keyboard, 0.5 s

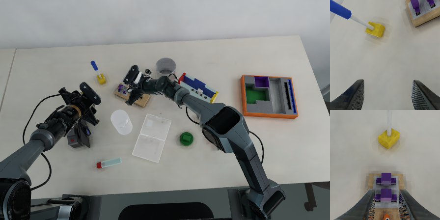R -157 787 437, -72 61 35, 44 1 90, 27. L -299 737 349, -2 74 67, 62 54 -58, 54. Camera 860, -1 92 39, 100 1 0

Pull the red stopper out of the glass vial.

L> d11 f16 s53 k11 e3 j4
